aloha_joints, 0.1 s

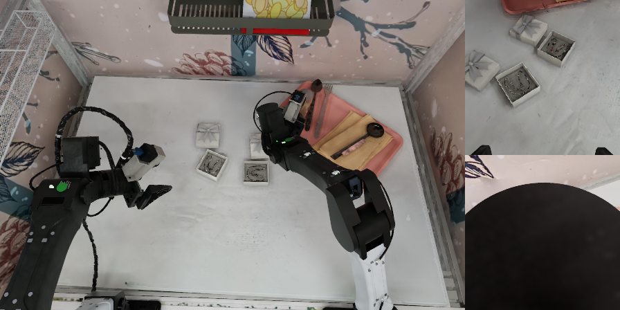R joints 28 132 94 -1 46 32, 564 -144 92, 81 -38 -44, -44 -90 -4, 44. L joints 3 73 61 -47 46 48, 299 199 213, 40 -69 -60, -86 -51 2, 71. Camera 34 15 882, 44 2 -90, 3 -100 -1
[0.047, 1.268, 1.069, -0.824, 0.797, 0.843, 0.78, 0.491, 2.297, 1.634, -0.011, 0.805, 0.560, 0.49]

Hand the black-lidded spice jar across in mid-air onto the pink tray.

[0.047, 1.268, 1.069, -0.824, 0.797, 0.843, 0.79, 0.478, 2.327, 1.606, 0.006, 0.860, 0.560, 0.42]
